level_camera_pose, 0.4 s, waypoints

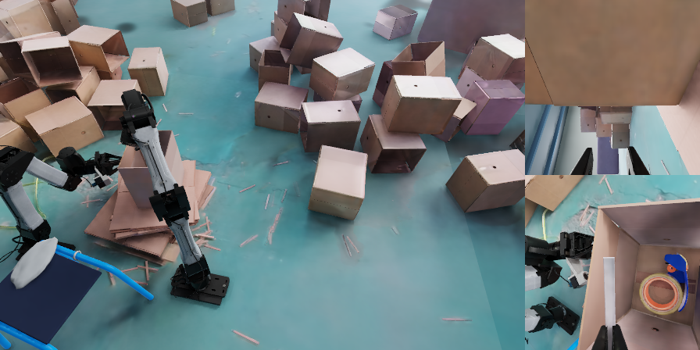R -426 707 755, -46 78 42, 89 43 17, 5. L -574 907 854, 97 0 25, 0 100 0, 28. Camera 1079, 0 76 65, 100 -1 0
R394677439454578542589543517005 L357727463597500525500600500028

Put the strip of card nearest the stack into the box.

R391711438470595511595530500000
